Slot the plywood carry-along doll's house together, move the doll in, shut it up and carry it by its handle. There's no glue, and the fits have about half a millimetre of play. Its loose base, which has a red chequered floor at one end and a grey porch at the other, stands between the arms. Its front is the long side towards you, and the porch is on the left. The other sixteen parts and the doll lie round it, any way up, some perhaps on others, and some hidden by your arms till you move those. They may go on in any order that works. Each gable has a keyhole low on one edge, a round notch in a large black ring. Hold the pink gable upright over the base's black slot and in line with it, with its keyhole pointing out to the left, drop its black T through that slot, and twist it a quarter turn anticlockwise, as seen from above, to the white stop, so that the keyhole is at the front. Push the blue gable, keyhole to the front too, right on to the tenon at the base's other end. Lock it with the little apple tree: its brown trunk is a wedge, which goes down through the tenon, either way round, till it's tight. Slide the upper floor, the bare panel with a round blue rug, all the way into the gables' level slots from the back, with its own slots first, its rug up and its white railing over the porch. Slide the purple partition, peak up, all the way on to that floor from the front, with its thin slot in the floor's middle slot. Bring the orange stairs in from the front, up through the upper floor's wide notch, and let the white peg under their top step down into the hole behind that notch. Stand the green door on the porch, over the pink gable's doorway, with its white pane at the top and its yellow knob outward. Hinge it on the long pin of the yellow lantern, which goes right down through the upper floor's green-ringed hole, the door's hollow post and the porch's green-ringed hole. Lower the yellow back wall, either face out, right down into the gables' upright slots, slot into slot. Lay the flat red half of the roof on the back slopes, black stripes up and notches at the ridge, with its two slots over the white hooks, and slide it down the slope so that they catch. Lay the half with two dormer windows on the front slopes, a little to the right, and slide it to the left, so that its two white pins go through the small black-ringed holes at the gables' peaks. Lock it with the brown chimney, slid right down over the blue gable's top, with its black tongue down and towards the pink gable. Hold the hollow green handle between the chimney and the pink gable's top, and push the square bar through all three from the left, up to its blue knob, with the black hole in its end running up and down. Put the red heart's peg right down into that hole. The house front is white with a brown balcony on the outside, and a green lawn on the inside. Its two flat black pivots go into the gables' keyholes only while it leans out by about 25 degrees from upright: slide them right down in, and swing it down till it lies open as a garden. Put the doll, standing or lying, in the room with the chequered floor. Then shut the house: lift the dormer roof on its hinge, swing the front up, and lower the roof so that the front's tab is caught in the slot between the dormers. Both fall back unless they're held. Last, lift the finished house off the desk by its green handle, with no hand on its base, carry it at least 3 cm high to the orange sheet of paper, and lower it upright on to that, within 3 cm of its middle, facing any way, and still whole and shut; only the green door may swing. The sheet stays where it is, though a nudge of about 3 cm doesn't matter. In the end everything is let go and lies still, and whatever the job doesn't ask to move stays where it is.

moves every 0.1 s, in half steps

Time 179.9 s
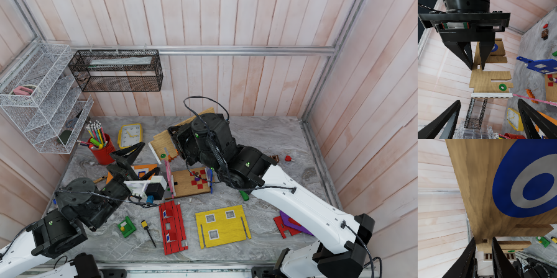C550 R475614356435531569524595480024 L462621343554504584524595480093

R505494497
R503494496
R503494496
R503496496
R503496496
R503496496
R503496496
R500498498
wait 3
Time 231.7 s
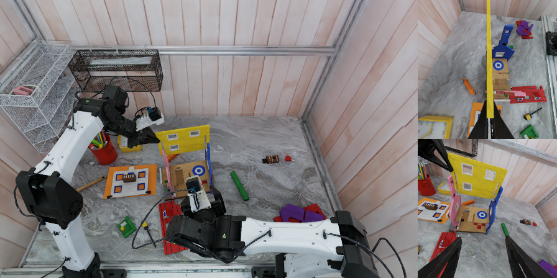C550 R495656335488535593596482520068 L457654380570571512518499402006

hold
hold
L502498498
L504498499500502498495
L504498499
L504498499
L504498499
L502498498
L502498498
L504498499
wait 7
L500504502
L502508502502502500495
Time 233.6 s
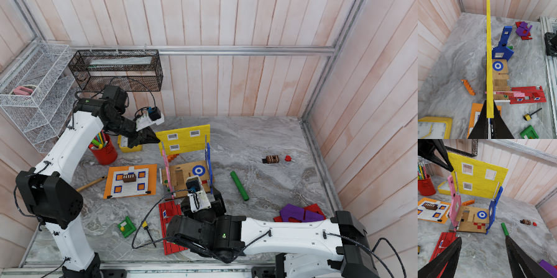C550 R495656335488535593596482520068 L458653380570570512518499402006

L502512502
L500516502
L500522500
L500522498
L500522498
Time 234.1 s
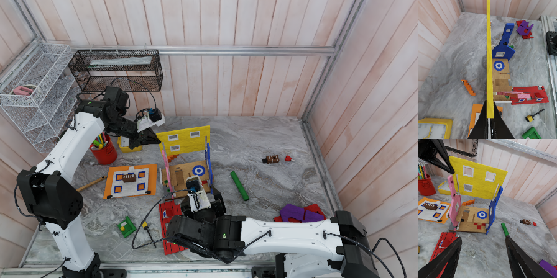C550 R495656335488535593596482520068 L458656381571570512517499401006

L498518498
L498518498
L498516498
L498518498
L499520496498500500495
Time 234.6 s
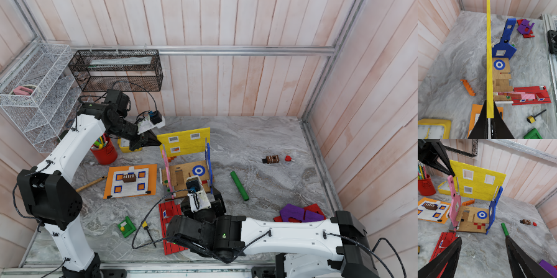C550 R495656335488535593596482520068 L458658381571570512517500401006

L499516496
L499512496
L501506496
L501506496
L499506496
L499506496
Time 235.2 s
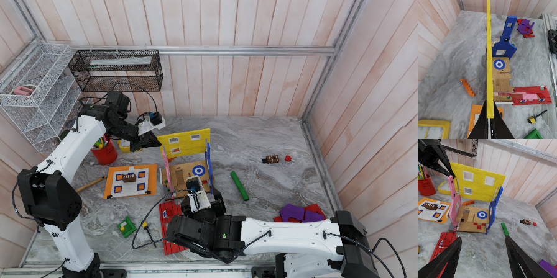C550 R495656335488535593596482520068 L458659381571570512517499401006

L499506496
L501506496
hold
hold
hold
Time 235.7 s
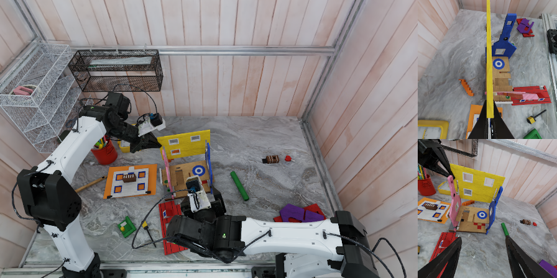C550 R495656335488535593596482520068 L458660380571570511517499401006

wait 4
L501512506504500501495
L502524511506500499495
L500538510
L500542510
L500528510
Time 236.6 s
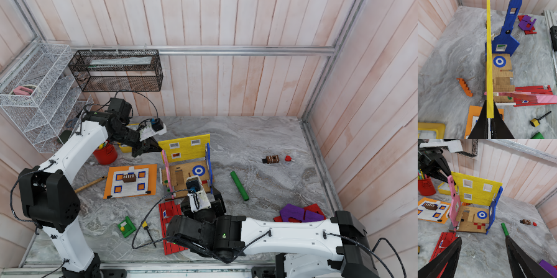C550 R495656335488535593596482520068 L458666380571570511517499401006

L502520509
L500516508504500501495
L501516504
L499516504
L499518504
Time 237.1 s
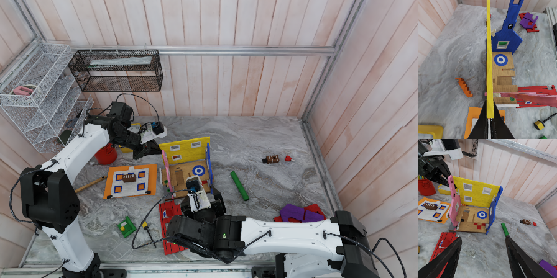C550 R495656335488535593596482520068 L458670380571569512517499401006

L499518504
L499516504
L498514502500500502495
L498514502
L498512502
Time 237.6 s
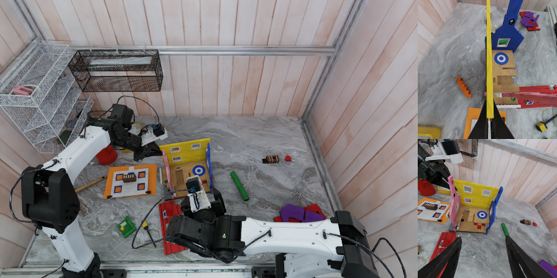C550 R495656335488535593596482520068 L458672380571569512517499401006

L498512502
L498512502
L498512502
L498510502
L498510502
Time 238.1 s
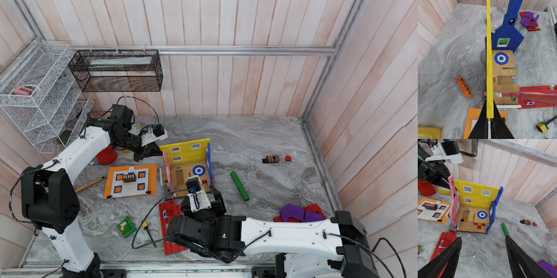C550 R495656335488535593596482520068 L458672380571569512517500401006

L498510500
L498510500
L498508502
L498508500
L498506502
L498506502
L498504502
L500504500
L500504500
L498504502
L498504502
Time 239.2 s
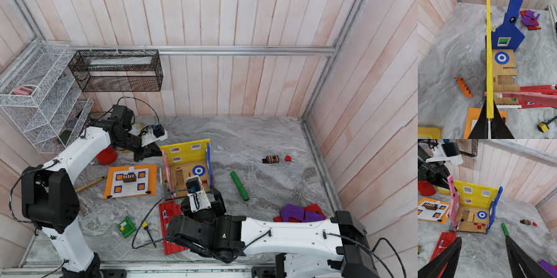C550 R495656335488535593596482520068 L458673380571569512517500401006

hold
hold
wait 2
L500504502502500500509
L501510506
L501518504
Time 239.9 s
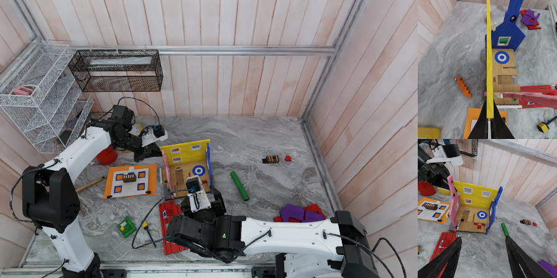C550 R495656335488535593596482520068 L458674381571570512517500401006

L499524504
L500526502
L500522502
L502520502
L502518502
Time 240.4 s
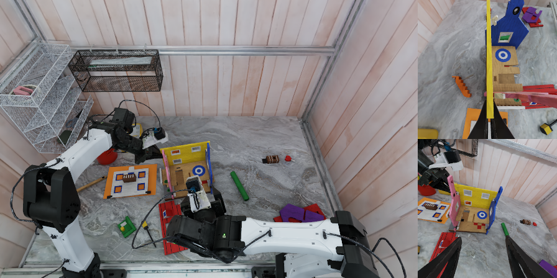C550 R495656335488535593596482520068 L458677381570570512517500401006

L502518502
L500518502
L500520502
L500520500
L502516500
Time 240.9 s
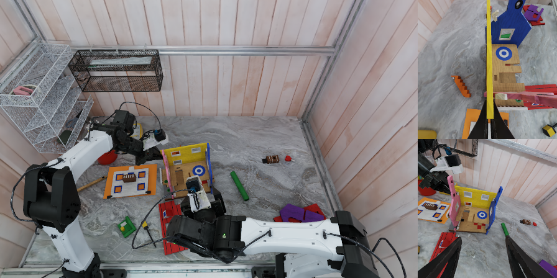C550 R495656335488535593596482520068 L457679381570570512517500401006

L502514498
L502512500
L500512500
L500512500
L500512500
L500512500
L500510498
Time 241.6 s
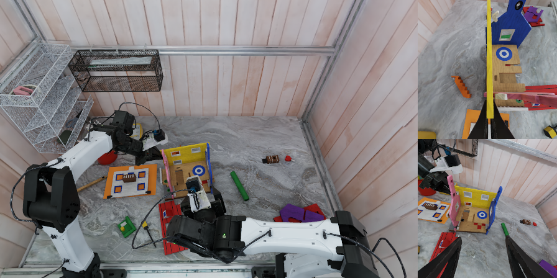C550 R495656335488535593596482520068 L457679381571569512517500401006

L500510498
L500512498
L500510498
L500510498
L500510498
L500510498
L500510498
L500510498
L500508498497500504500
L498508498
L498506500
L498504500
L498502502497500505500
L498500502
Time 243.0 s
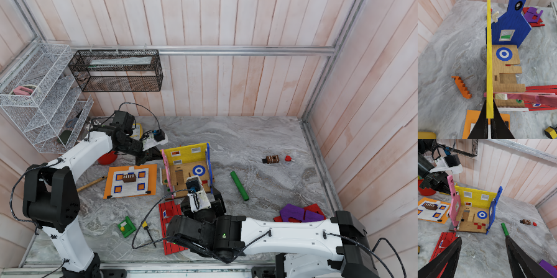C550 R495656335488535593596482520068 L458679381572569513517500401006

L500500502
L500498502
L500498500
L502498500
L500500498
L498498498
L496498499
L494498499
L496500501
L497498504499500504500
L497502504
L499504504
L498508502
L498512502
L498512502
L498512502
L498512502
L498512502
L498512502
L498510500
L500510500
L500510500
L500510500
L500508500
L500508500
L500510500
L500510500
L500508500
L500508500
L498504498
L499498496495500503500
L499492496
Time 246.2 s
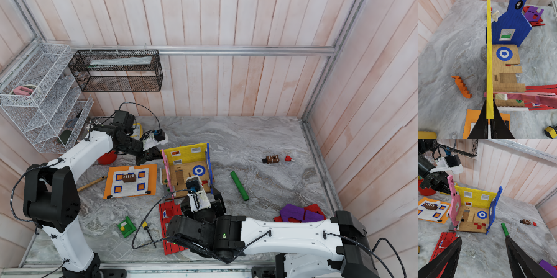C550 R495656335488535593596482520068 L458679381571569513517500401006

L501486496497500505500
L500486498
L500484500
L502486500500500500500
L502488502
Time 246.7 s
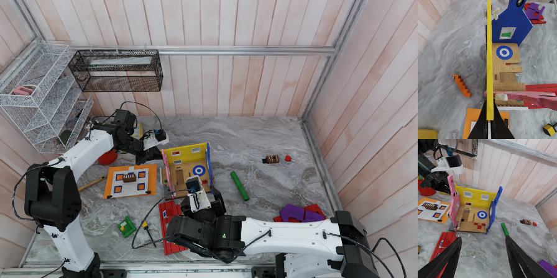C550 R495656335488535593596482520068 L457679381569571512517500401006

L502490502
L502492502
L501494504
L499496504
L502496502
L504496501
L506496499
L507496497
L505496495
L503496495
L501496494
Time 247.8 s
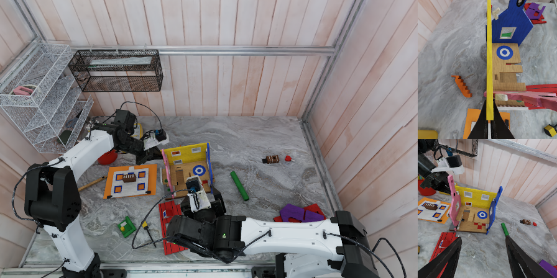C550 R495656335488535593596482520068 L458679381570571512517501401006

L497494495
L497496495
L495496497
L498496500
L498494502
L500498502
L500500502
L500504500
L500508498
L500508498
L500508498
L499506496
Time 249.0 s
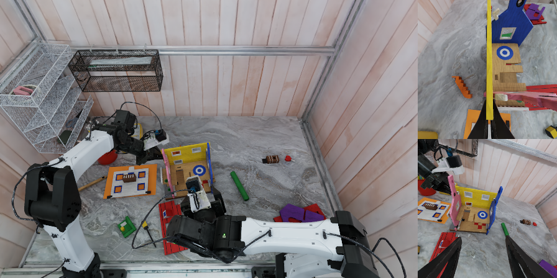C550 R495656335488535593596482520068 L458679381570570513516501401006

L499506496
L499506496
L499506496
L499506496
L497506495
L497506495
L499506496
L499506496
L499506496
L497506495
L499502494495500503500
L500498492493500505500
L499492494495500505500
L501486494495502505500
L503486496
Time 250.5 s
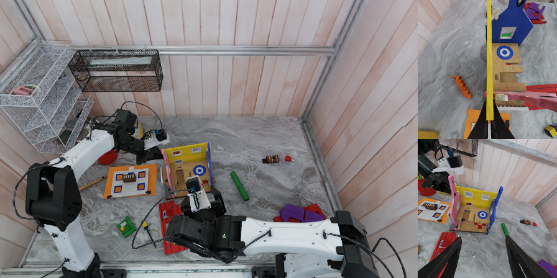C550 R495656335488535593596482520068 L458679381569571512516501401006

L502484498498502502500
L502486500
L502488502
L502490502
L502492502
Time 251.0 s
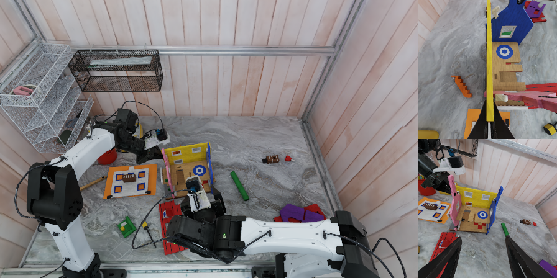C550 R495656335488535593596482520068 L458679381568572511516500401006

L499494504
L499496504
L502496502
L504496503
L504496501
L506496499
L506496499
L505496497
L503496495
L501496494
L499496494
L497496493
L495496495
L495496497
L494496499
L494496501500498500500
L495496503
L497496504
L499498504
L499500504
L500504502
L500506498
L500506498
L500506498
L498506498
L498506498
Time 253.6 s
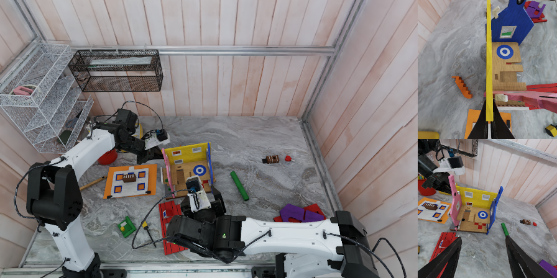C550 R495656335488535593596482520068 L458679382569571512515501401006

L498506498
L498506498
L498506498
L498506498
L498506498
L498506498
L498506498
L498506498
L498506498
L499506496496498501490
L499506496
L499504496
L499500494495500503495
L499496494
L501494494
L501490494497500505495
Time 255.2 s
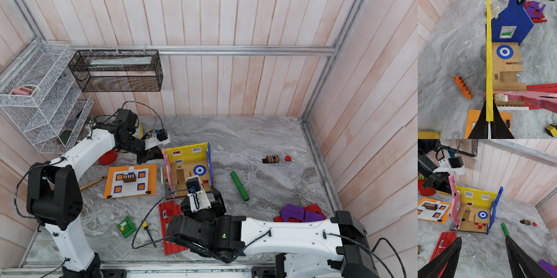C550 R495656335488535593596482520068 L458679382569571512515501401006

L501486494497502505495
L501484496
L501482496
L501482496
L501484496
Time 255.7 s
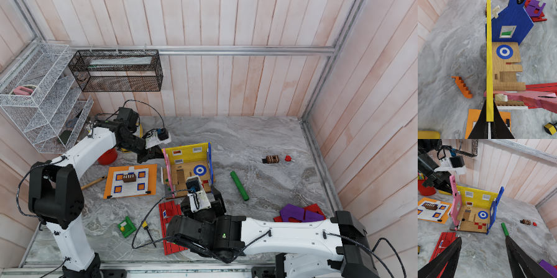C550 R495656335488535593596482520068 L459679382568573511515501401006

L499484496
L499484496
L499484494
L499484494
L499486496
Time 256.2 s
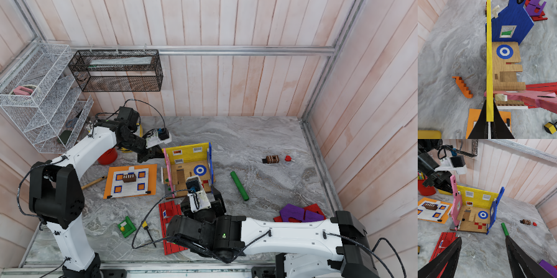C550 R495656335488535593596482520068 L459678382567574511514501401006

L499486496
L498490498
L498490498
L498490498
L498490498
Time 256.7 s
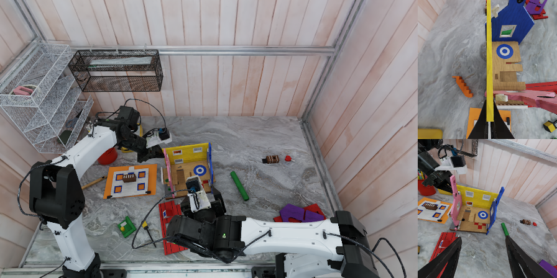C550 R495656335488535593596482520068 L459678382566574510514501401006

L500490498
L503490496
L503492496
L502492498
L502492498
L502492498
L502492498
L502492498
L502492498
L502492498
L502490498
L505488497
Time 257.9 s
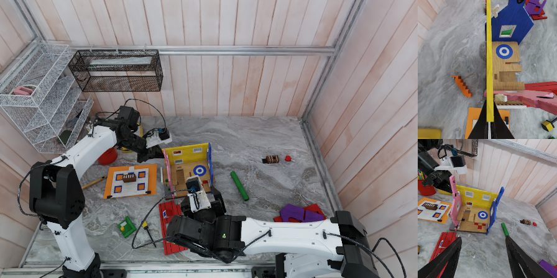C550 R495656335488535593596482520068 L459678381566575509514500401006

L504486499
L504484501
L504484501505502497495
L504486501507502497495
L506486501507502497495
L506486501507502497495
L506486501507502497495
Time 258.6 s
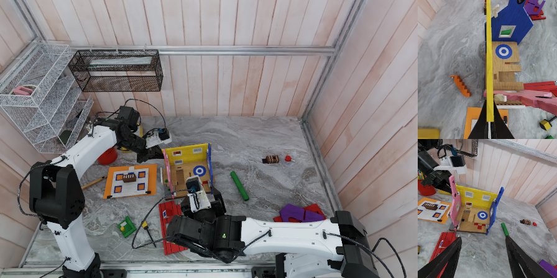C550 R495656335488535593596482520068 L459678381566575509514499401006

L504486501507502497495
L504488501
L504488501
L504490503
L504490503
